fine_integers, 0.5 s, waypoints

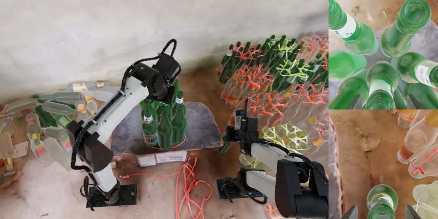R 265 -305 26, 66 -7 -75, -10 -100 0, 55. L 326 36 251, 42 -16 -89, -36 -93 -1, 50. Camera -132 43 827, 56 -1 -83, -5 -100 -3
26463,-30549,2645,29031,-1385,10917,5549,32585,3559,25073,29312,-5537,7008,5029

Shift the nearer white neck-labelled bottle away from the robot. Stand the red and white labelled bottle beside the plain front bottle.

26447,-30548,2599,29043,-1393,10891,1574,32732,3602,25100,29339,-5459,7045,972
